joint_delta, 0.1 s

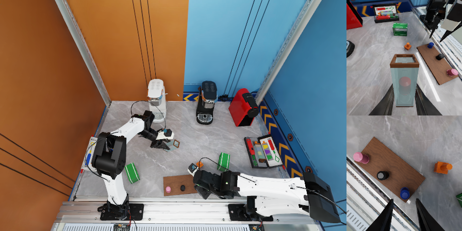R joints 73 70 39 -36 11 26, 109 -66 68, 30 30 -91, 71 -71 0, 45. L joints -15 107 77 -58 52 89, 299 88 120, -20 -77 -61, -97 25 -1, 37. Camera -123 59 877, 64 1 -76, 1 -100 0

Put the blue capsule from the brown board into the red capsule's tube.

R497515484529497500500 L500500500500500500463
